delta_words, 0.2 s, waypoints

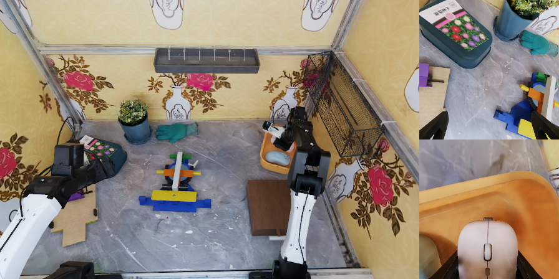R 341 854 715, -5 88 48, 52 -38 76, 55. L -361 682 438, -2 73 68, 90 -29 33, 92. Camera 902, 1 76 65, 100 -1 0

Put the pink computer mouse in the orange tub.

R left 1 down 6 away 1 tipaway 0 close 3 L right 0
